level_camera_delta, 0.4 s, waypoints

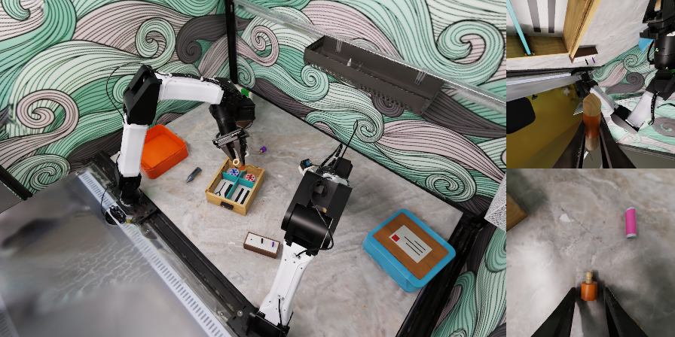R 185 806 553, -24 82 53, 91 1 40, 40. L -44 630 544, 30 41 -86, 91 -40 12, 20. Camera 821, 0 77 64, 100 0 0

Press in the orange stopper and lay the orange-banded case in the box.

R500500500500500500470 L500500500500500500488
